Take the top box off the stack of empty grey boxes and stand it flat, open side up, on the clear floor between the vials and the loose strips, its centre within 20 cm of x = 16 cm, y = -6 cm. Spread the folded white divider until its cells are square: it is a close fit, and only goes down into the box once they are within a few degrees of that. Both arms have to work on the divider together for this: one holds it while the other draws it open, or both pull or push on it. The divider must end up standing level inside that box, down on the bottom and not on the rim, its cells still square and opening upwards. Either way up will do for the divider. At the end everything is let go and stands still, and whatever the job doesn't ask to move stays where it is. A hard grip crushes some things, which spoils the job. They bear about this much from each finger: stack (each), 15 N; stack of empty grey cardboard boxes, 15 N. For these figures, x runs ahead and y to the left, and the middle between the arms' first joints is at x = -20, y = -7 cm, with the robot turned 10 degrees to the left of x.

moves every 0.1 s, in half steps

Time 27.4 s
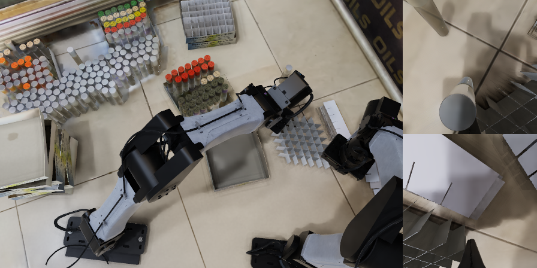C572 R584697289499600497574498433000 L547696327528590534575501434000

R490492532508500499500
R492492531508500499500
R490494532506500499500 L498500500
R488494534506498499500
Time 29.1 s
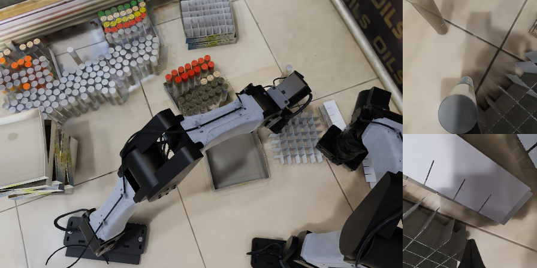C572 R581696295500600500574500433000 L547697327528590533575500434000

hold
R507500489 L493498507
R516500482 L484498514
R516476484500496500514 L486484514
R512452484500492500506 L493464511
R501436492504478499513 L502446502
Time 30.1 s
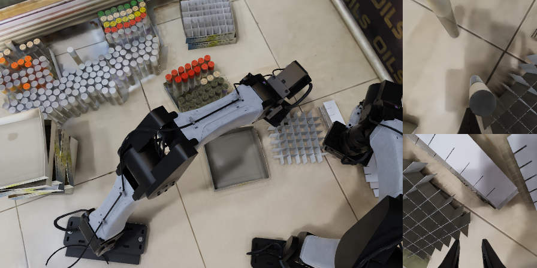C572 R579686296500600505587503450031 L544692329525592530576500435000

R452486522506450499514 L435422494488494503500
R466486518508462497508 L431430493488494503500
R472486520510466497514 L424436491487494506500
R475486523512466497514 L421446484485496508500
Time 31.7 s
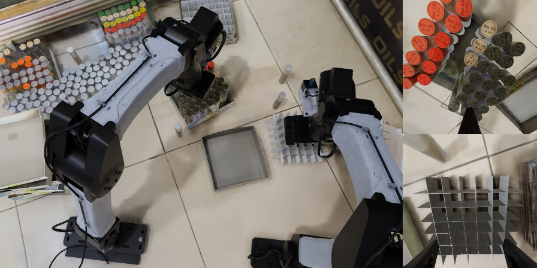C572 R562688308498599517600501504077 L491675331505600506589499454000

R502514500 L425484477487500508500
R502512498 L436484476489500507500
R501512494 L459482475491502505500
R501512494 L465480478493504505500
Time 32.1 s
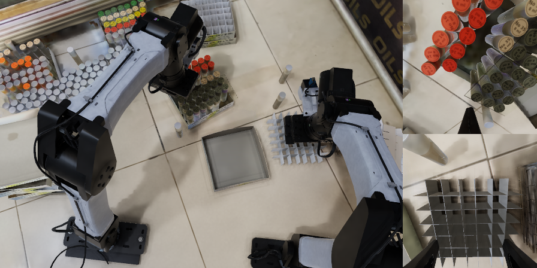C572 R563688309499598517600501505077 L482676331502600502590499456000

R501512494 L469480480495504505500
R501508496 L465482482495502505500
R502504498 L467482482
L471482481
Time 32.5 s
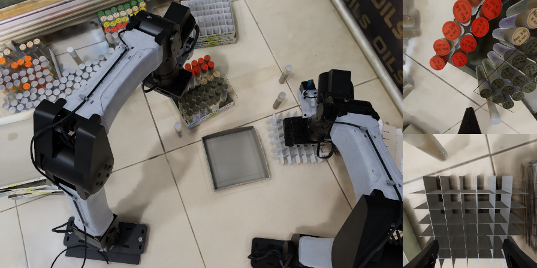C572 R562689308498599516600501506077 L478676331501600500590499456000

L473480481496502502500
L476480483496502502500
L476480483494500503500
L480480484
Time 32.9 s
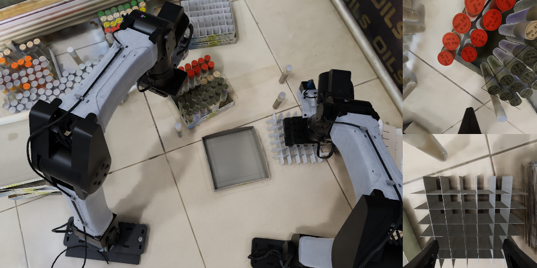C572 R562689308498599516600501506077 L476676331500600498590499457000

L486480484
L492480485
L494480487
L494480487
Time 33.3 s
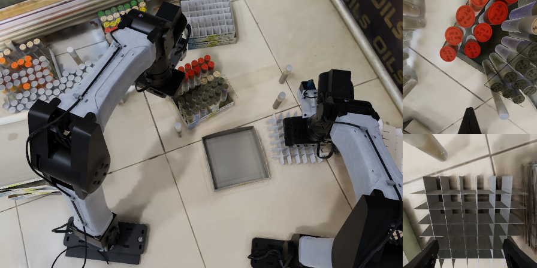C572 R562689308498599516600501506077 L474676330499600497590499457000

L497480488
L497482494
L500488498
L500494502
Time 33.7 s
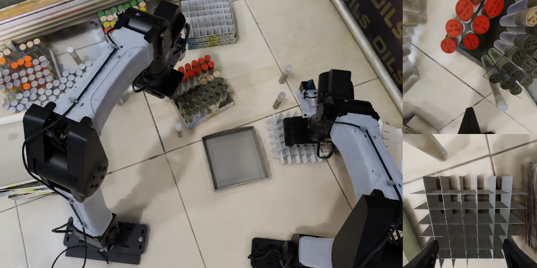C572 R562689308498599516600501506077 L474673328499600497590499456000

hold
hold
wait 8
R500508502
R501516504
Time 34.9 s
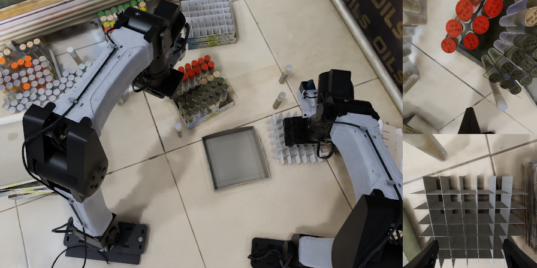C572 R562690308498599516600501506077 L474673328499600497590499456000

R501516504
R501518506
R501516508502502500500
R501516508
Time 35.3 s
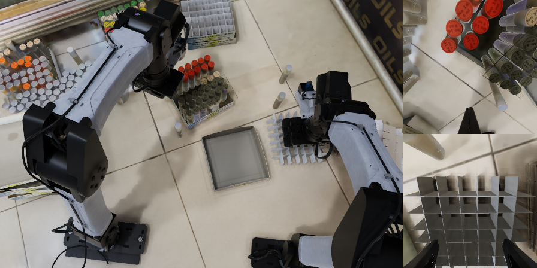C572 R562692308498599515600501506077 L474673328499600497590499456000

R501518506
R501516506
R501512506
R501512506
R501512506
R501512506
R501512506
R501512506
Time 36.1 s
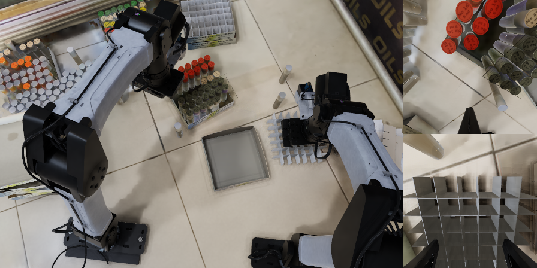C572 R562693309498599516600501506077 L474673329500600497590499456000

R501512506
R500508500
hold
hold
R500502498498502500495
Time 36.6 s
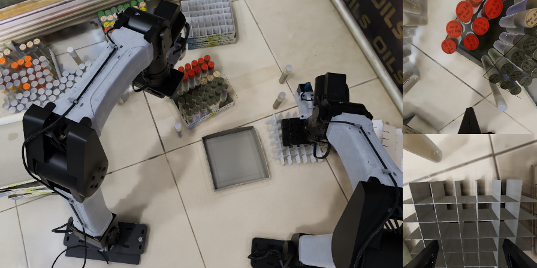C572 R563694309498599516600501505077 L474673329500600497590499456000

R500502498498502500495
R500502498500502500492
R500502498500500500492
R502502498498500500492
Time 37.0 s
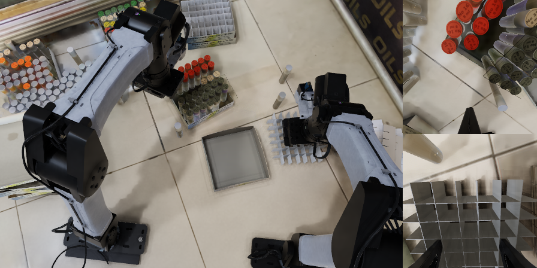C572 R562694310498599517600501505068 L474673329500600497590499456000

R501502496498500500492
R499502496498500500492
R499502496498500498492
R499502496498500500495
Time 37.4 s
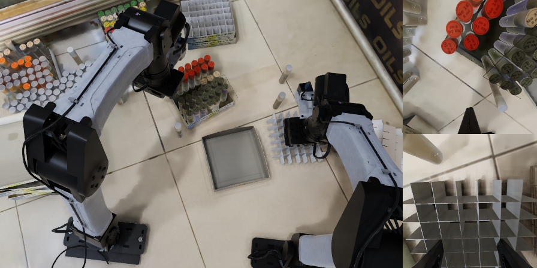C572 R562694310498599517600501505064 L474673329499600497590499456000

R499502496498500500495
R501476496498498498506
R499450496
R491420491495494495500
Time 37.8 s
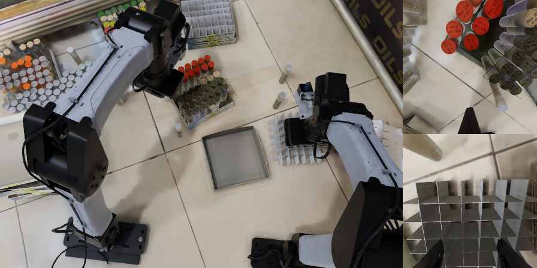C572 R562693309498599515600501505063 L474673329499600497590499456000

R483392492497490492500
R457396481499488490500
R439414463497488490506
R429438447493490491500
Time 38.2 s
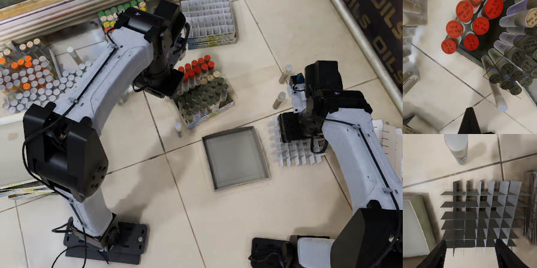C572 R555682308501599514599497513058 L474673329499600497590499456000

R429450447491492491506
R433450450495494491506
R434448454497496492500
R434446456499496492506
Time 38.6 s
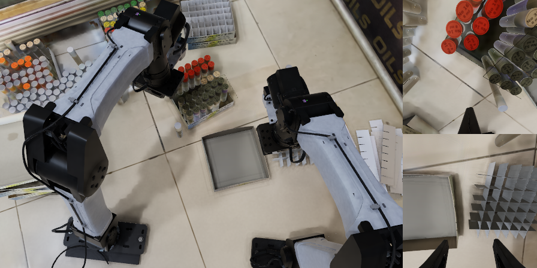C572 R542679300504600508598494520054 L474673329499600497590499456000

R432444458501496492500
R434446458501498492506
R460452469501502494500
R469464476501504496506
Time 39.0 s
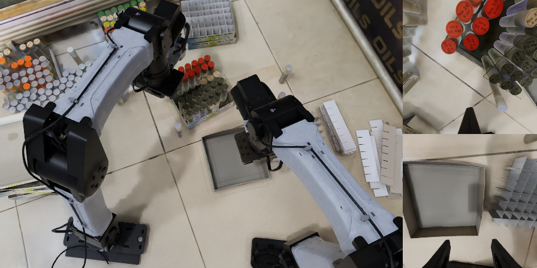C572 R531676294507600507596491525049 L474673329499600497590499456000

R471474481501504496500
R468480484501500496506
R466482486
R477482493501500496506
